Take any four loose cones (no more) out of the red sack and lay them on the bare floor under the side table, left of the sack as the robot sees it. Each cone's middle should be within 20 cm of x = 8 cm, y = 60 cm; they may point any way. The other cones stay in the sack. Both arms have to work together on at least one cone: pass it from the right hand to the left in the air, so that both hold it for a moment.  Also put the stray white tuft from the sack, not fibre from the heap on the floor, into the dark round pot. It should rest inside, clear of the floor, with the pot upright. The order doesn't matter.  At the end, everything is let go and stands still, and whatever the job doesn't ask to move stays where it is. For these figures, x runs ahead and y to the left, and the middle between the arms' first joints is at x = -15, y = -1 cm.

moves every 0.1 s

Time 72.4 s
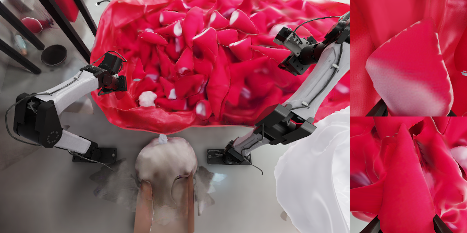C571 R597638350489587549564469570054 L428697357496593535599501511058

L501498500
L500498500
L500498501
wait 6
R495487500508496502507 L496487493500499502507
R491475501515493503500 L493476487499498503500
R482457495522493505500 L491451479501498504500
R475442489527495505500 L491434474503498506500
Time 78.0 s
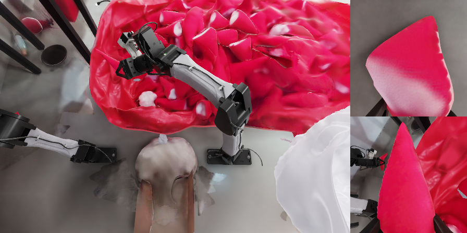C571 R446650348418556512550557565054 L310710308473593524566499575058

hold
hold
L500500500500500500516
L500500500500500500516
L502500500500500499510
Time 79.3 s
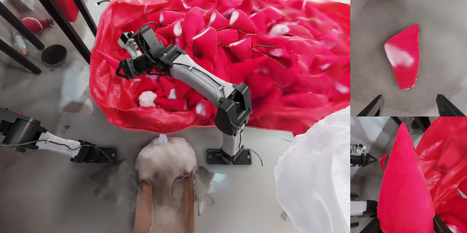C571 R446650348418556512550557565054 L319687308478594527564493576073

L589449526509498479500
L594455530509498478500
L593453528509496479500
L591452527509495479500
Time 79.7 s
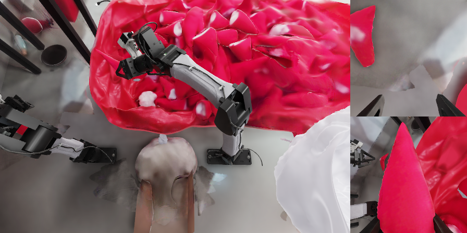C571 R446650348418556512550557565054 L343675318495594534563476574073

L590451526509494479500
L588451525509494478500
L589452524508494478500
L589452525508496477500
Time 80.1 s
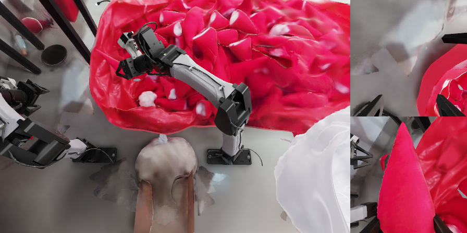C571 R446650348418556512550557565054 L367663329511590542558460571073

L589452524508497476500
L589452524509499473500
L590452524509501471500
L590452525509505468500
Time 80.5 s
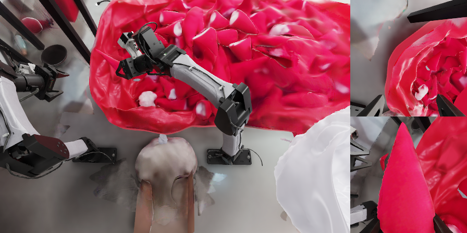C571 R446650348418556512550557565054 L394652339533581547550442564073

L589451526509508466500
L583454530510509467500
L578456536512510468500
L571475541511507476500
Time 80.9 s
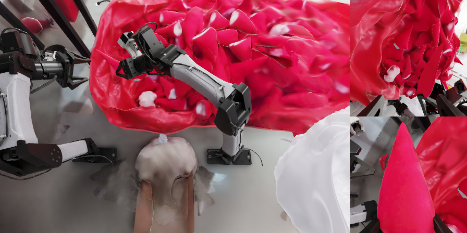C571 R446650348418556512550557565054 L420642348561564546538425554073

L566495543509505483500
L551508533505502491500
L536509526505500496500
L521504519506499499500
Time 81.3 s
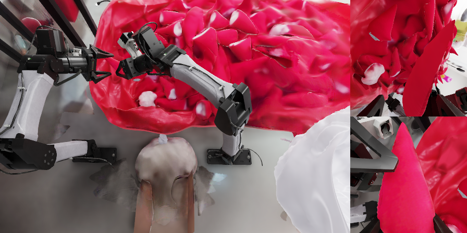C571 R446650348418556512550557565054 L437647355571557541534421551073

L516503513505500500500
L510501509505500500500
L506499506504499500500
L502497505504498501500
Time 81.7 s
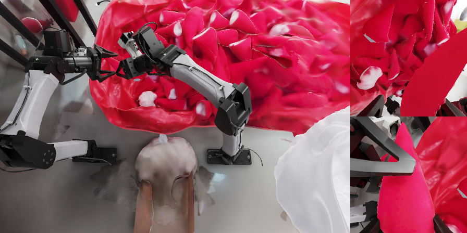C571 R446650348419557512550557565054 L439649357571556542533420550073

L502495504504499501500
L502495503504499501500
L502495503504499501500
L501496502503499501500
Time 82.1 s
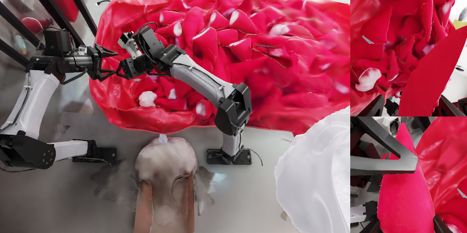C571 R446650348419557512550557565054 L440648358571556543534420549073

L500497501
L500497499
L500497499
L500497498
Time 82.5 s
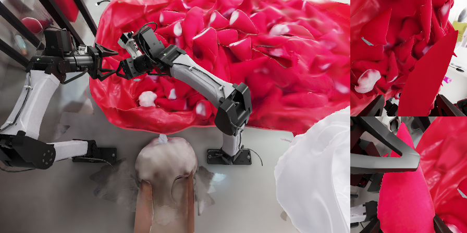C571 R446650348419557512550557565054 L440648358570556544534420549073

L500497498
L500497498
L500498498
hold
hold
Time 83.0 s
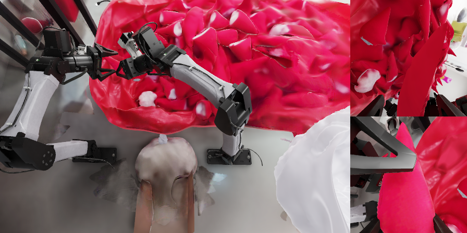C571 R446650348419557512550557565054 L440648358570556544534419548073

hold
hold
L500500500500500500494
L500500500500500500494
L500500500500500500489
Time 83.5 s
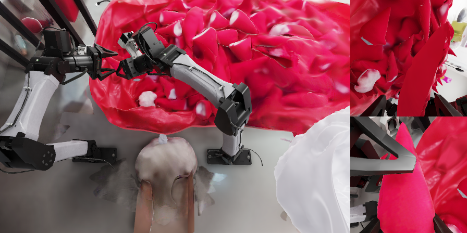C571 R446650348419557512550557565054 L440648358570556544534419548066

L500500500500500500489
L500500500500500500489
L500500500500500500489
L500500500500500500489
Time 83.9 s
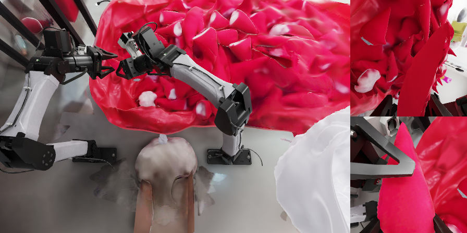C571 R446650348419557512550557565054 L440648358570556544534419548049

L500500500500500500489
L500500500500500500489
L500500500500500500489
L500500500500500500489
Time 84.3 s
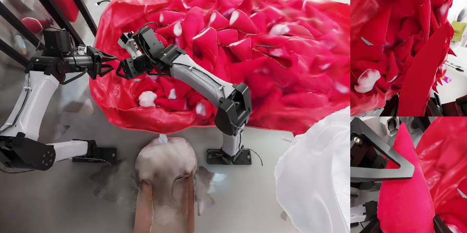C571 R446650348419557512550557565054 L440648358570556544534419548032

L500500500500500500489
L500500500500500500489
L500500500500500500489
L500499500500500500489
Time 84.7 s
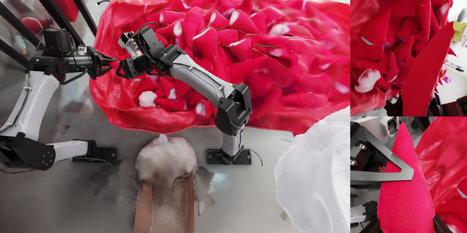C571 R446650348419557513550557565054 L440648358570556544534419548017

L500499500500500500490
L500499500500500500491
L500499500500500500494
L500499500500500500495
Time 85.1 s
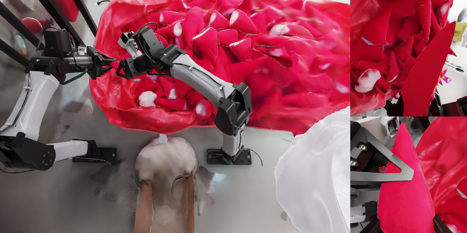C571 R446650348419557513550557565054 L440648358570556544534419548016

L500499500500500500504
hold
hold
hold
R500500499499499500526 L500499500500500500507
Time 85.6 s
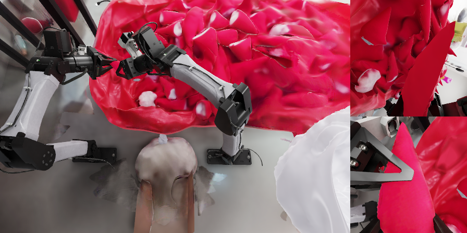C571 R446650348419557513550557565059 L440648358570556544534419548016

R501501497499498500526
R513496494498498498516
R524491492498498498500
R551479492501503494500 L501500498500502500500
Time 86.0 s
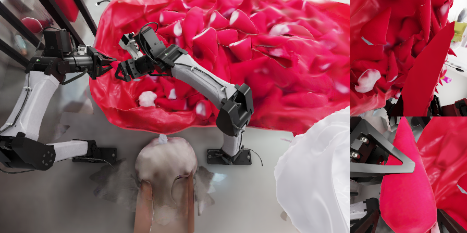C571 R447650346420558511550557565080 L440648358570556544534419548017

R572470495504507491500 L501501496500503501500
R593466497510518483500 L487506488499505504500
R602471497515526476500 L473512479497506508500
R603481488515529472500 L450516471495506512500
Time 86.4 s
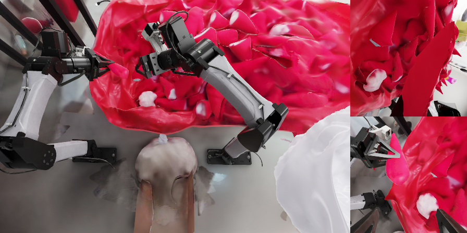C571 R475633342429563531565544562080 L434650356567560543539422549017

R603488486513530471500 L434517466493506515500
R600496487509528473500 L425519464491505516500
R598500490506526475500 L423524463487506516500
R596504494503524478500 L422534468483505515500
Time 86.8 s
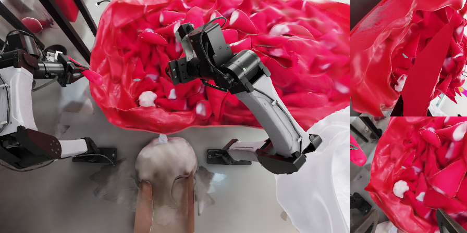C571 R503625335451569554585523547080 L407653350553572544549431553017

R595505497501522480500 L420539473481504515500
R593505500500521483500 L423544483481504514500
R591505501500519485500 L424546491481503513500
R591504503500519486500 L431552505482504510500
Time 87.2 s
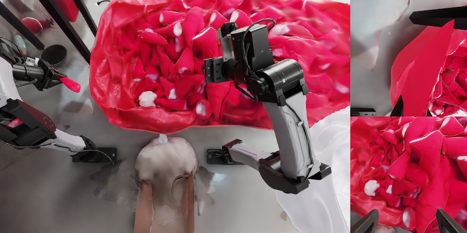C571 R534623336476571566597510524080 L380664350539585534557448564017

R588503504500519487500 L436556514483504508500
R575504504498518490500 L446564519484506504500
R562504504498517493500 L451571521486506501500
R535504503498509496500 L463578514488506497500
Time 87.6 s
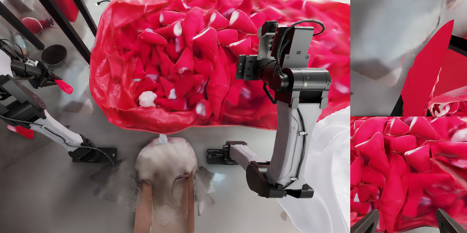C571 R558623336499571570600501500080 L365680357537591521561460568017

R515503503498503498500 L473582506488506493500
R502503503 L485569497490505492500
R500503504 L491554495492504492500
R501503504 L495537493494503494500
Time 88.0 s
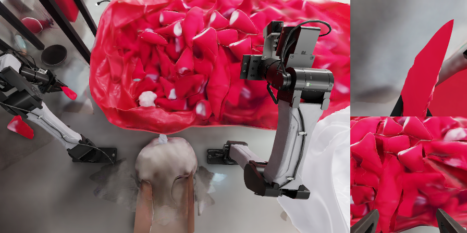C571 R562623336503571570600500497080 L358703359543590510562463569017

R501503504 L497529493494502494500
R501503504 L499521492495501495500
R500502503 L500517491495501495500
R501501502 L501513490495500495500
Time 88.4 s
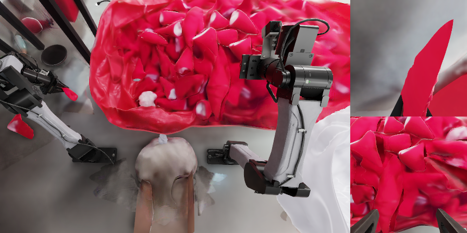C571 R561624337502573569600500498080 L357706360544590509562462569017

L502512490495500495500
R501498500 L502512490495500495500
R501498500 L502512490495500495500
R501498500 L503510490495500496500
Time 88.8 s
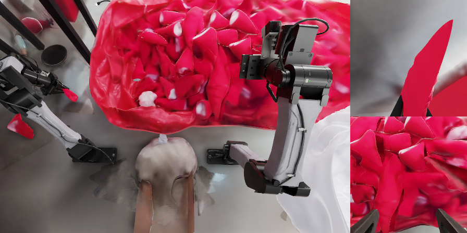C571 R561624337502573568600500498080 L357708359545589508562463569017

R501498500 L503505492496500497500
R501498500 L504501494497501498500
L504500495497501498500
L504500495497500498500
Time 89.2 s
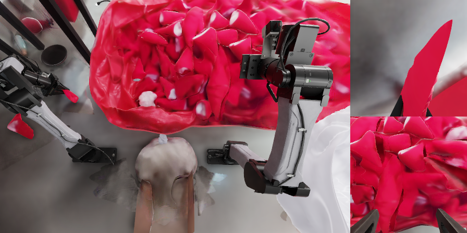C571 R562624337502573569600500498080 L357709358546589507562463569017

L503500496
L503500496
L502500498
hold
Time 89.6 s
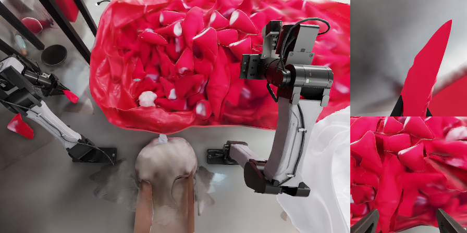C571 R562624337502573569600500498080 L358709358547588506561463570017

hold
hold
hold
L500500500500500500540
L500500500500500500540
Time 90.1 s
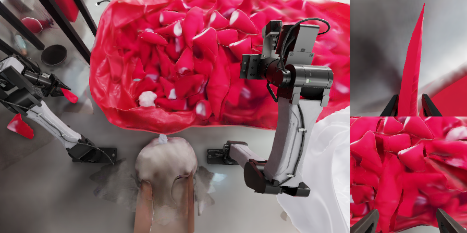C571 R562624337502573569600500498080 L358709357547588505561463570044

L501500499500500500540
L501499499499500499537
L499487497500499501528
L496474496502498503510
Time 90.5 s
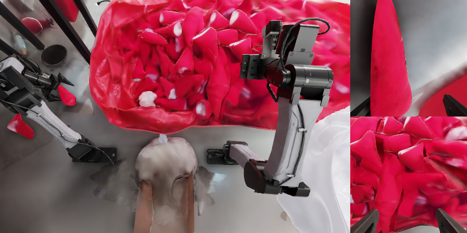C571 R562624337502573569600500498080 L358709357547588504561464570092

L490449497507498508500
L484424497512497514500
L498411492519503520500
L515410486523510524500
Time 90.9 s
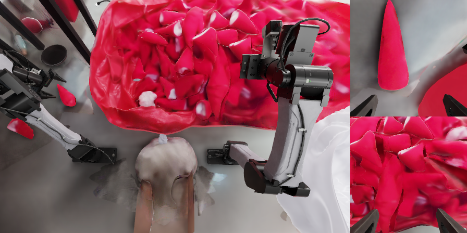C571 R562624337502573569600500498080 L356692354538592512564464568092

L538425475522515524500
L547442473521519524500
L552451478522519524500
L551451482524518525500
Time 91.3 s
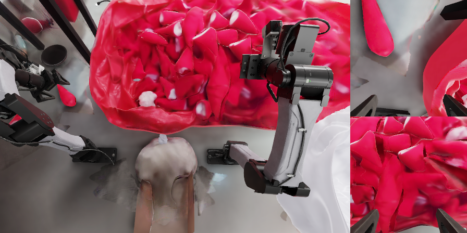C571 R562624337502573569600500498080 L375674341524595521580469551092

L553450490526514525500
L556450496528511524500
L559454507530506520500
L560456516531502517500
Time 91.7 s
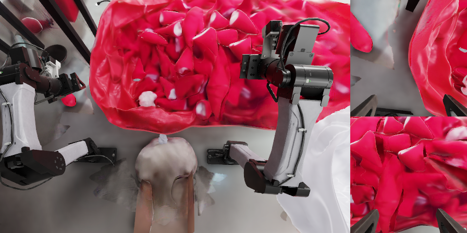C571 R562624337502573569600500498080 L399661335511592537594478526092

L564458527533500511500
L568457535536499506500
L574458539536500500500
L579455541537501496500
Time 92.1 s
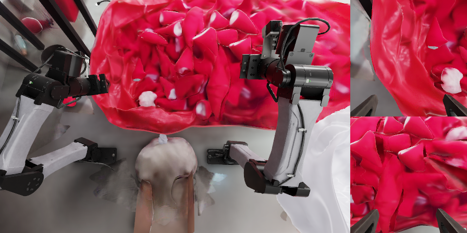C571 R562624337502573569600500498080 L422656337509585552599485507092

L584454540536502493500
L589454540534504491500
L592452537532504489500
L594447535530503486500
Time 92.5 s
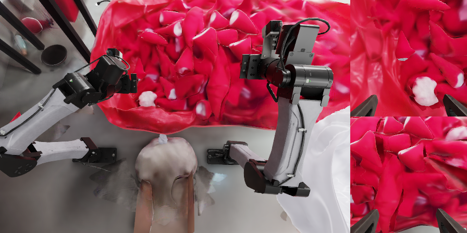C571 R562624337502573569600500498080 L453654343516574566599491487092

L595448532526502485500
L595452529521500484500
L594459527516499485500
L593464524513498486500
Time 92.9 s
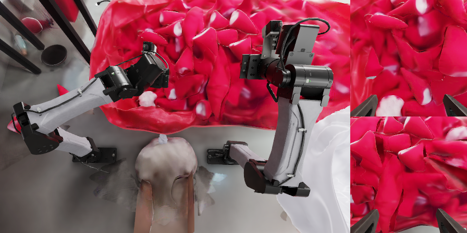C571 R562624337502573569600500498080 L483651349521567571597491479092

L578468520511498486500
L562472515509498487500
L534473510508498488500
L518471508507497489500
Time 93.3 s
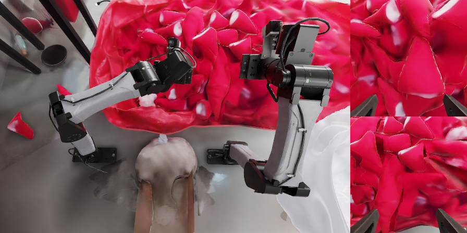C571 R562624337502573569600500498080 L500650353525564572597489477092

L508473505507497490500
L507473505507497490500
L507476505507497491500
L507476505507497491500
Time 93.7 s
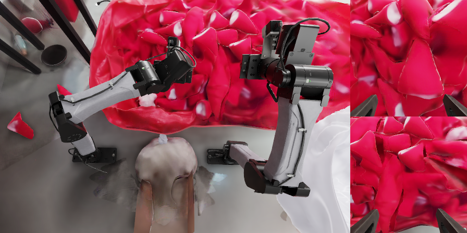C571 R562624337502573569600500498080 L500649353524563573597488478092

L507477504506498491500
L508479504505499492500
L506483503504500493500
L505487502503500495500
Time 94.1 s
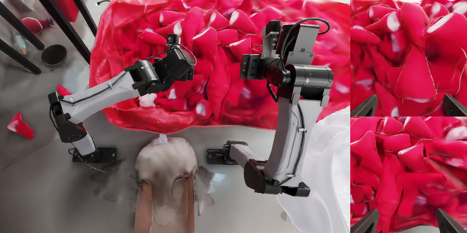C571 R562624337502573569600500498080 L502645354526559576597484479092

L503493501502500497500
L501495500
L499497499
L499498499
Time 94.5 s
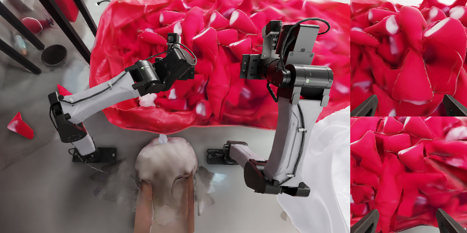C571 R562624337502573569600500498080 L503644354527558577596482479092

L499498499
L498498499
L498498499
L498498499
L498499499
L498499499
L499499499
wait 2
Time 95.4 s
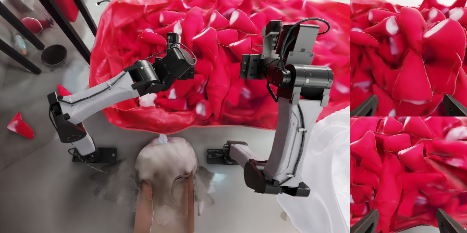C571 R562624337502573569600500498080 L503643354528557577596482479092

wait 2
L506508506500501499500
L513516512
L515524516
L516534517
L515542517498502503500
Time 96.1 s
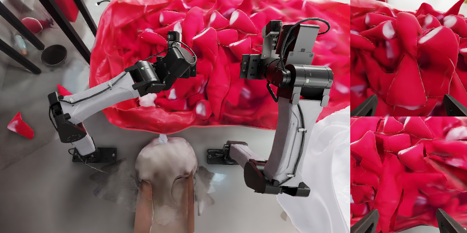C571 R562624337502573569600500498080 L505643356530554579595477479092

L513546517497502505500
L512544515497502505500
L512541513496502505500
L512539512496502505500
